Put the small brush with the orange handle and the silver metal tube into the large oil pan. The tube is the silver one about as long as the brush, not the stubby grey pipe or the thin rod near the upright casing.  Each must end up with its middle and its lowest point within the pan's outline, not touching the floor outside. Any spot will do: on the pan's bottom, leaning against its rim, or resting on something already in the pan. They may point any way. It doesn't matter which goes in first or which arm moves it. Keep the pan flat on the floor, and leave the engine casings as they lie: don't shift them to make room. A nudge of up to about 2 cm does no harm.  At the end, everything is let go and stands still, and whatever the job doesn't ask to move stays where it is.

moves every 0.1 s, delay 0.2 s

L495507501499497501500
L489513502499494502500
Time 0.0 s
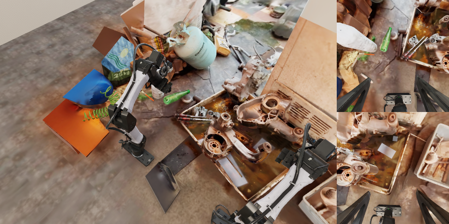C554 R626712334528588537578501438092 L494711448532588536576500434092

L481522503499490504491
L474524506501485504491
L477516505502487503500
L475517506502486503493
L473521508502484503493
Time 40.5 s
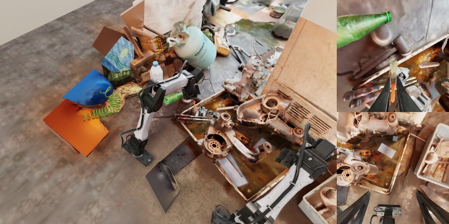C554 R626713334528588537578501438092 L541759468522595523596475512011

L539482512509514500500
L544483512509515500500
L545486509509516500500
L542490507509516500500
L539492507509515500500
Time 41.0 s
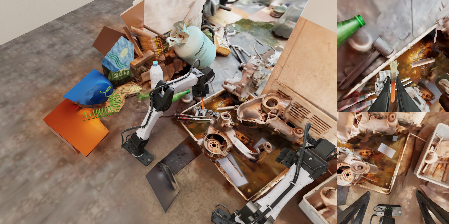C554 R626713334528588537578501438092 L556760470523595523597478494011

L535497507509515500500
L532502507509515500500
L527507506507512500500
L523510506506509499500
L519510506505505499500
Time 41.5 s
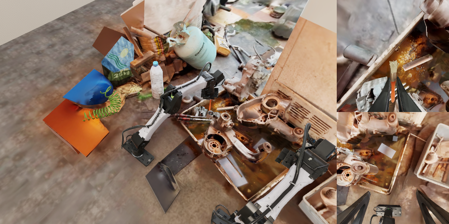C554 R626713334528588537578501438092 L570766470525594523595481476011

L517507506505503498500
L514498507505502497500
L513495507505502497500
L512494508505502497500
L512495508505502497500
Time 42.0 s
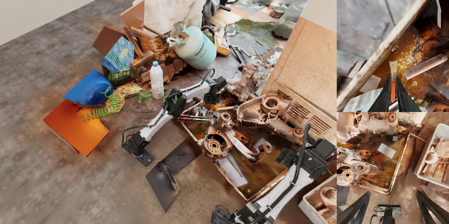C554 R626713334528588537578501438092 L574777469522595521595484472011

L511494508505502497500
L511493507505502496500
L511496507505502497500
L508496505504501498500
L506500504503501500500
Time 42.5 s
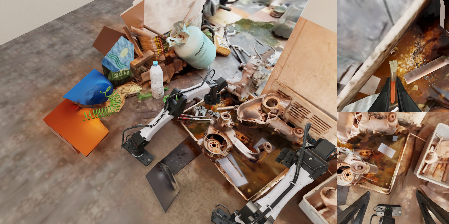C554 R626713334528588537578501438092 L575780470523595521594484472011

L506503504
L507502504
L506500503503501499500
L506499503503501499500
L506498502
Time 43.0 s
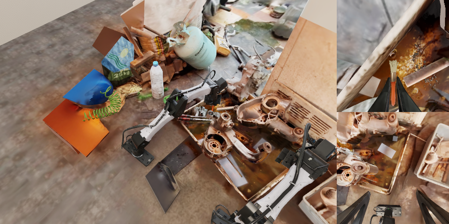C554 R626713334528588537578501438092 L576781470523595522595484472011

L506498502
L506498502
L506498503
L506498503
L506498502
L506498503
L506498502
L506498503
L506498503
L506498503
L506498502502501499514
L506498502502501499513
L506495503502501498508
L506489505503501497500
L505489505503501497500
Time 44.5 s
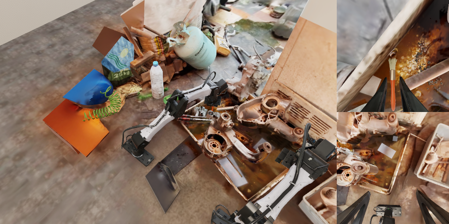C554 R626713334528588537578501438092 L576783470521595521595485471023

L505489505503501498500
L503480504503501497500
L501470504504501496500
L498451504505501495500
L495433504506501493500
L487413502507501492509
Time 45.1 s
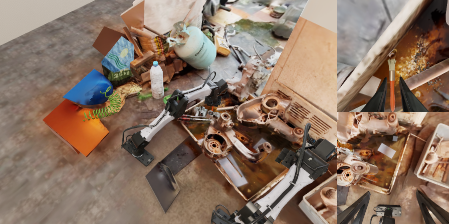C554 R626713334528588537578501438092 L576783470522595522595485471023

L491420504507501491509
L485416502507501492505
L473430499504501496522
L463436496503501498522
L461442498503501497525
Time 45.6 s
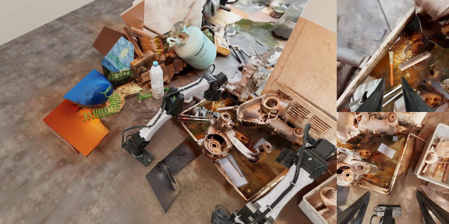C554 R626713334528588537578501438092 L572765467525594524594483470037

L462448499503501497515
L465457498502501497519
L469465497502501497512
L478470498502501496506
L482470500503501495509
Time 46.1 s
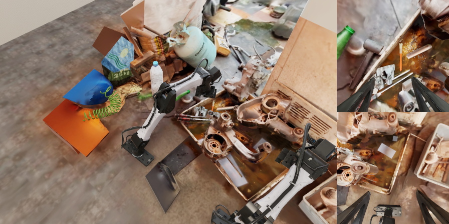C554 R626713334528588537578501438092 L559754464521595523594486470076

L484470501503501495509
L484470501503501495505
L488470503503500494500
L489471503503500494500
L490472502503500494500
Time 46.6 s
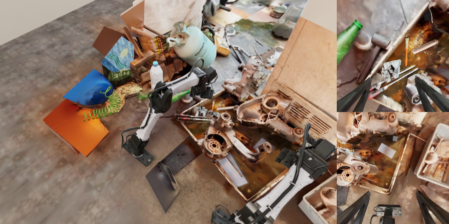C554 R626713334528588537578501438092 L553753462519596521595488470087

L489472502503501494500
L490471503504501494500
L490471503504501494500
L491471503504500494500
L492473504504500494500
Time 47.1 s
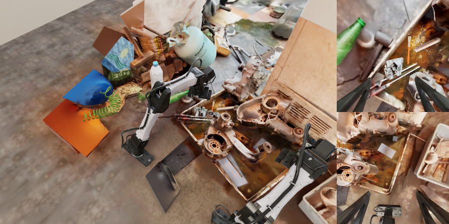C554 R626713334528588537578501438092 L550752461519596521595488470088

L494473505504500494500
L495474505503500494500
L495474505503500494500
L496474505504500494500
L496474505504501494500
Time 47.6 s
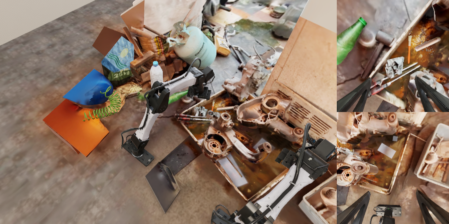C554 R626713334528588537578501438092 L549752461519596521595488470088

L496474505504501494500
L496474505504501494500
L496474505504500494500
L496474505503500494500
L497476504503500495500
L498481503502500496500
L499482503502501496500
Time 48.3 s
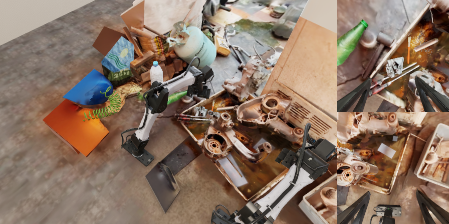C554 R626713334528588537578501438092 L548750461520595522595487470088

L499482503502501496500
L498482503502500496500
L498482503502500496500
L498482503502500496500
L498482503502500496500
L498482503502500496500
L498482503503500496500
L499483502503500496500
L500487501502500497500
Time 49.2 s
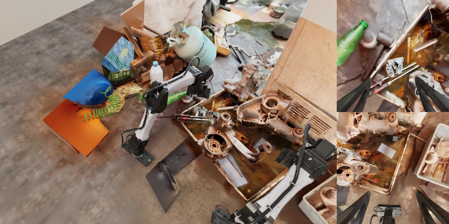C554 R626713334528588537578501438092 L548749461521595522594486470088

L500492501
L501495501
L501495501
L501495501
L501495501
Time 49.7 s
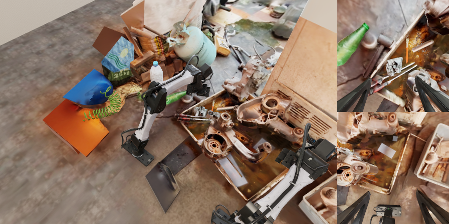C554 R626713334528588537578501438092 L547746462523595523594485470088

L501495501
L500495501
L500495502
L500495502
L501495501
